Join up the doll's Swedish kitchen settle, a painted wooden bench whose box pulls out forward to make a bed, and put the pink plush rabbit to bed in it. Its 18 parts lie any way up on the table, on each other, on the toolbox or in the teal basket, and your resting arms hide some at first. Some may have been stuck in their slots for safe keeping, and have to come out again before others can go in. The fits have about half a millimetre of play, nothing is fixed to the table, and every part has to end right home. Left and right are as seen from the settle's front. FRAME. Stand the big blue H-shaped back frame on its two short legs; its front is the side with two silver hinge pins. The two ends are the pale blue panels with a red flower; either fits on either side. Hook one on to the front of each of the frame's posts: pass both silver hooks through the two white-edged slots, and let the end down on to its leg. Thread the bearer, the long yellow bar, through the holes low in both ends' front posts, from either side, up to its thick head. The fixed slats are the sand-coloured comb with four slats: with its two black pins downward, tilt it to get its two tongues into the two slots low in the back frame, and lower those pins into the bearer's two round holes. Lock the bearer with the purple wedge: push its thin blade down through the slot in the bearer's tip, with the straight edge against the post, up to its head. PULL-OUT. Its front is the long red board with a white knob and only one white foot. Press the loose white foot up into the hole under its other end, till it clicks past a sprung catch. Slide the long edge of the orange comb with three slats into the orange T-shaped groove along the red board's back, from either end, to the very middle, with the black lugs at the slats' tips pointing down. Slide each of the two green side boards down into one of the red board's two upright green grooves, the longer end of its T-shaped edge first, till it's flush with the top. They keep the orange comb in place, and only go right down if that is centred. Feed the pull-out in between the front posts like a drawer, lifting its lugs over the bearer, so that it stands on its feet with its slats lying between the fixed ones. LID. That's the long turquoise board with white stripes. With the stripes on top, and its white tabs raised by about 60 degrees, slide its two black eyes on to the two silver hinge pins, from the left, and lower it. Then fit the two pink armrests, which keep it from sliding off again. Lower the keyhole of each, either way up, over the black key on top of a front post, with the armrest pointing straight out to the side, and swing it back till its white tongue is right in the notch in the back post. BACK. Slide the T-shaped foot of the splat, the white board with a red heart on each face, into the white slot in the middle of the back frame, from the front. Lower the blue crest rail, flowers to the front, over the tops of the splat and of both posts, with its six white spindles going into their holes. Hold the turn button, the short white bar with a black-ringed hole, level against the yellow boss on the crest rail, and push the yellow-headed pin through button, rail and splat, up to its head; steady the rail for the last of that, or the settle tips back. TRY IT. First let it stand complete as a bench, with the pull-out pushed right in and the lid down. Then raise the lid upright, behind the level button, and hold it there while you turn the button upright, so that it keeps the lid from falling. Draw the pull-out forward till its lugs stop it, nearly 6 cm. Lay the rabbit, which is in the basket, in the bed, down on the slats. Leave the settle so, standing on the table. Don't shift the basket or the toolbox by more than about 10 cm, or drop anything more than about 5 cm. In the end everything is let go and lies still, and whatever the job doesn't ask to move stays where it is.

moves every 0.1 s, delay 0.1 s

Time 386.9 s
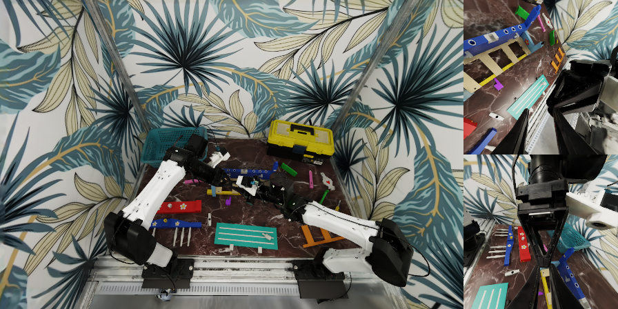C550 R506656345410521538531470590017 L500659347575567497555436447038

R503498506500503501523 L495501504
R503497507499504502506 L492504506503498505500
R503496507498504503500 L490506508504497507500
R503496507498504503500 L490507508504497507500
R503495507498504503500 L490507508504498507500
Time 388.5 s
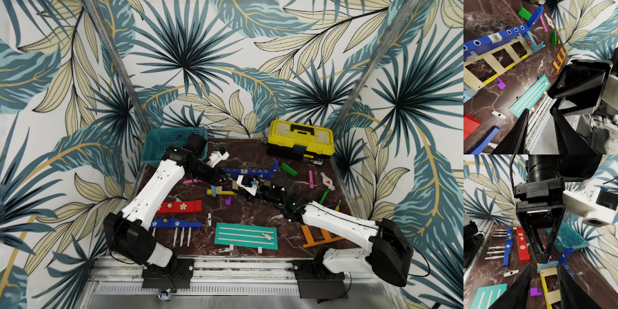C550 R506656346410520540533470590040 L498658348573568499557437447038

R519497486500497498500 L483479494498502497500
R520498487500497498500 L476493493500499502500
R519500487500497497500 L469507492503495507500
R511510490492499496506 L462515492506491511500
R502518493485501494506 L458516492509488515500
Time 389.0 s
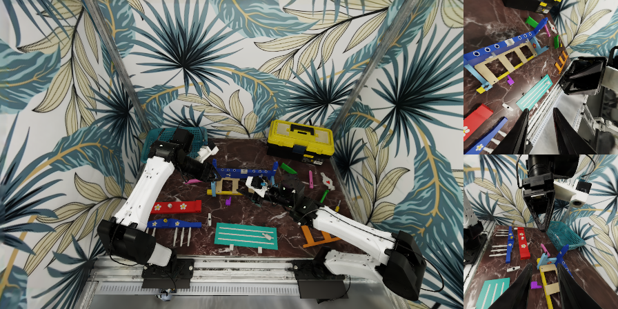C550 R513653342410519540534470589041 L488653349572570505561441447038

R497526497479503493500 L457516497510487516500
R495526501476506493500 L456518501511486517500
R494523502475508494500 L455521504510485517500
R493519503476509494500 L455520505510485517500
R494519503476511494500 L455518506511484517500
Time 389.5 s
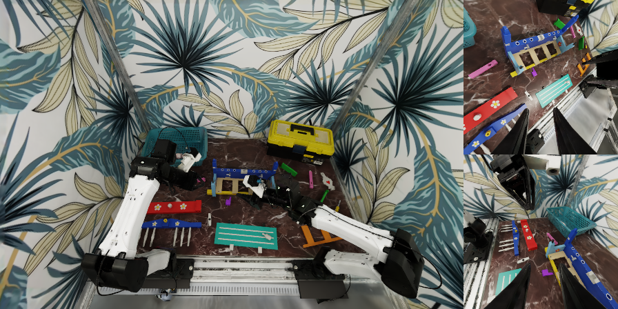C550 R513661343415534539538490592045 L471658347555579527580461454038

R494520504476512494500 L455518506511484518500
R495522503476512493500 L455517506510484518500
R496522504477513493500 L454516506510483518500
R496521503478514493500 L453516507509482517500
R496521503478514492500 L453516506509482517500
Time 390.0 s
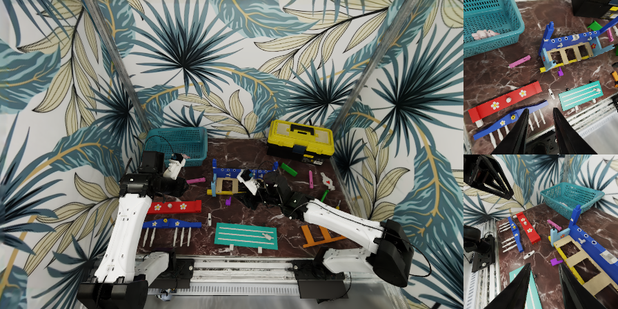C550 R511669345424551539552512585045 L454664347530584545594483469038

R496522503479515492500 L467510507507487513500
R496523503479515491500 L481506508505493508500
R497524502480516491500 L491502508504497504500
R497524502480517490500 L495503506502498502500
R497524502481517490500 L497505504
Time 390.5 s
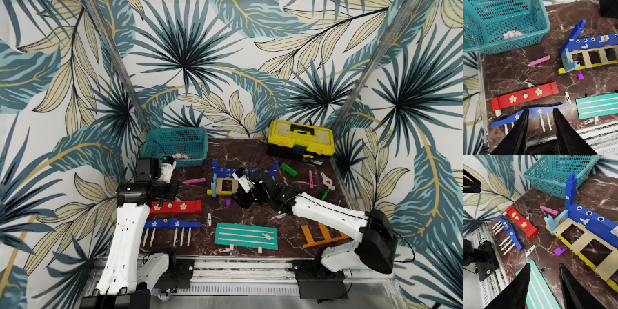C550 R508677347436567537567526569045 L445666348514583553598496480038

R497524502482518489500 L498505504
R498525502483519489500 L499504503
R499525501484519488500 L499501502
R500526502485520487500
R501526502486520487500
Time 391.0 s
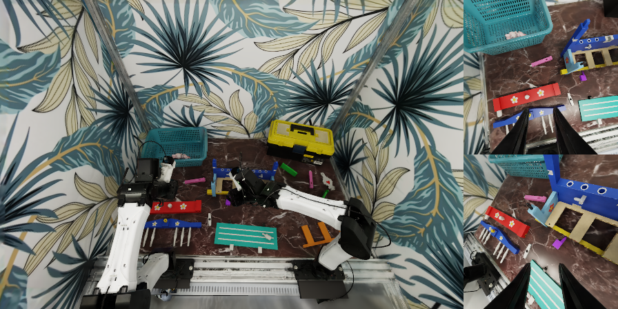C550 R505686349452581534584530546045 L444667349513583554598498481038

R501527502487521486500
R502527501488521485500
R502528500490521484500
R504528500491521484500
R505527500492521484500
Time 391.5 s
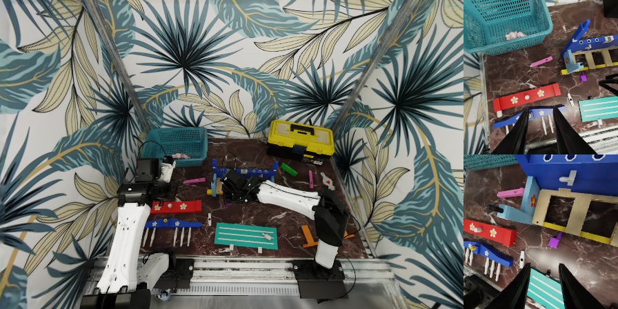C550 R501695352472591531595523520045 L444667349513583554598498481038

R507524500494519484500
R508520499495516485500
R510513496497511488500
R510511496498509489500
R509510496498507490500
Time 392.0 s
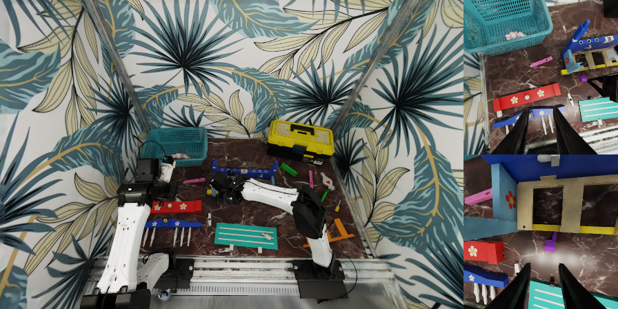C550 R500702353489595529599512499045 L444667349513583554598498481038

R506511498499507490500
R506513497499507489500
R506513497499507489500
R506512497498506489500
R508509496498504491500
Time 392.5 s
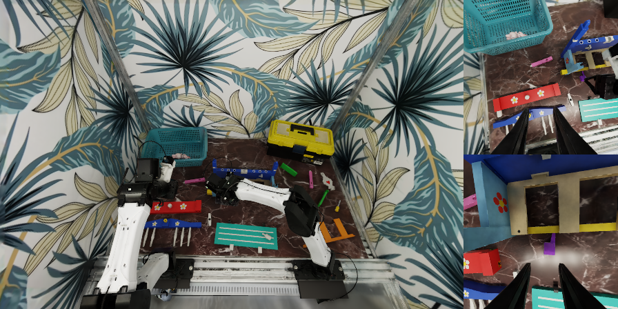C550 R499706354497595530599507489045 L444667349513583554598498481038

R509505496499502492500
R510503495499501493500
R509503495499500493500
R508503495499500493500
R507503495499499494500
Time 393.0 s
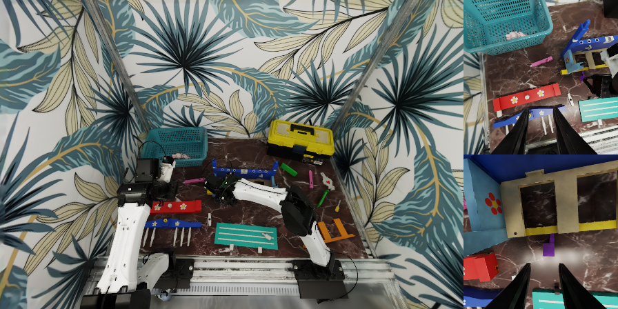C550 R499707354500596529599504486045 L444667349513583554598498481038

R506503496499499495500
R505503497499499496500
R503502498
hold
hold
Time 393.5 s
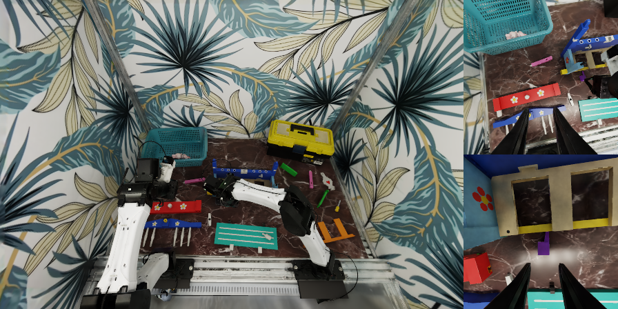C550 R501707353505596528599499486045 L444667349513583554598498481038

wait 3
R500509505
R500516509501499501500
R501521511
R503520508
R504519508
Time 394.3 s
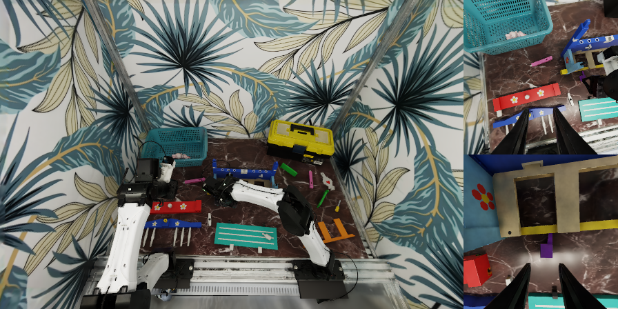C550 R499710354503596529599500488045 L444667349513583554598498481038

R504518508
R504517508
R505518507
R506517506
R506514505
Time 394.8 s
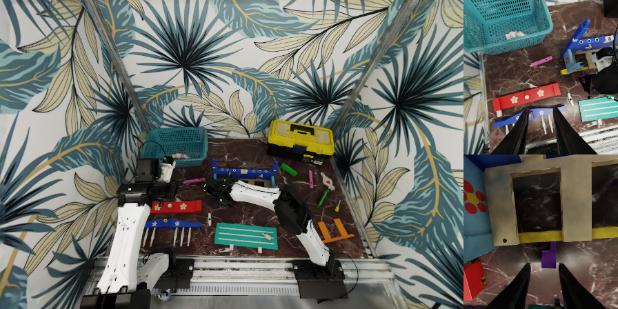C550 R499714356503595530599501488045 L444667349513583554598498481038

R506514505
R506515505
R506513504
R507511503
R507509502
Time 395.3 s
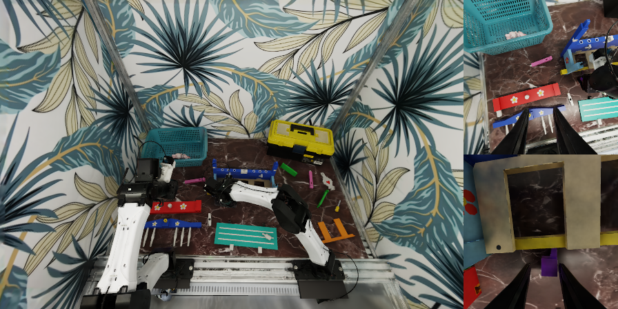C550 R499717357503595530599501488045 L444667349513583554598497481038

R507508502
R507508501
R507508501
R506506501
R503503501
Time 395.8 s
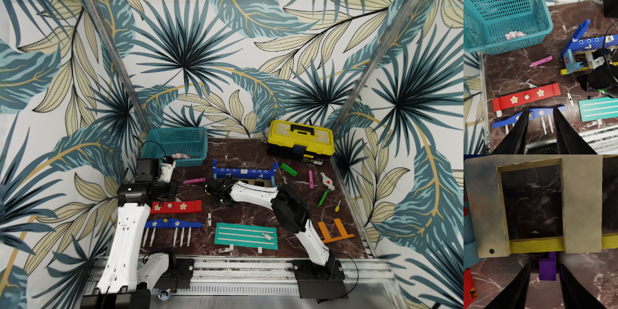C550 R500718357504596529599500488045 L444667349513583554598497481038

hold
hold
hold
hold
hold
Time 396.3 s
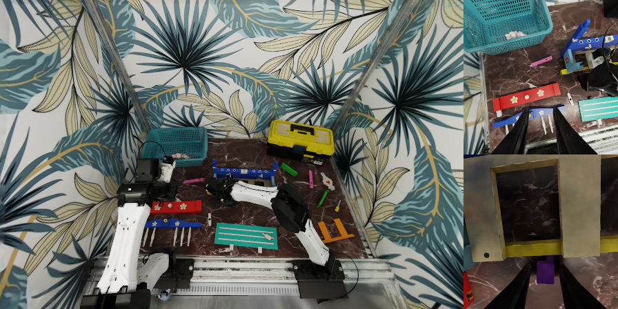C550 R501718358504595529599500488045 L444667349513583554598497481038

R500501499500500500460
R500501499500500500460
R500501499500500500476
R500500499500500500478
R500500499500500500478
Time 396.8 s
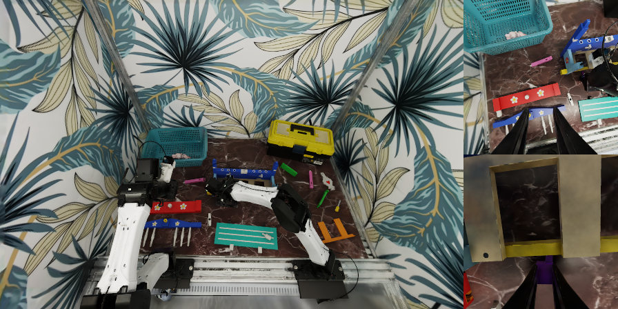C550 R501719358504595530599500488023 L444667349513583554598497481038

R500500499500500500478
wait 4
R501492500
R501483499
R501475499
R501466499
R504449501500502502490
R507434503501504503490
R513420502502507504490
R518412501502509504490
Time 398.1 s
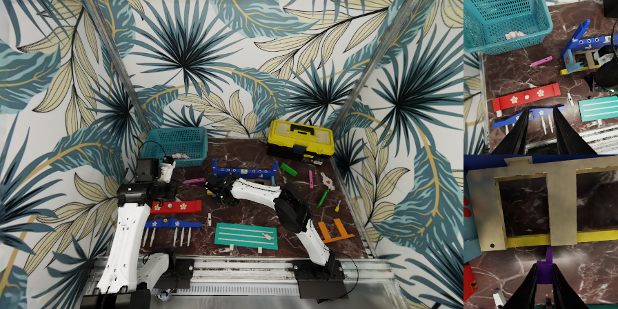C550 R503711357508596527599496487023 L444667349513583554598497481038

R526412500502511504490
R532416498501512502490
R539422496500513501490
R543424495500515500490
R546429497502517502490
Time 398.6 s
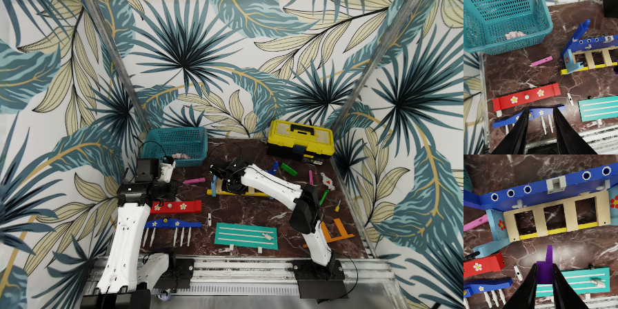C550 R510684358508596527597499476023 L444667349513583554598497481038

R547432499504519505490
R551445500504520505490
R552454501505521505490
R545465500504519504490
R546477496503517502490
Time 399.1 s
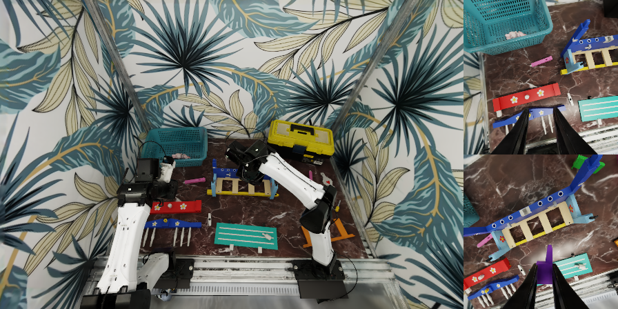C550 R526667359510596527589504455023 L444667349513583554598497481038

R547486494501517500490
R549489493501517499490
R548488494502517500490
R548489492502517499490
R548491491502516499490
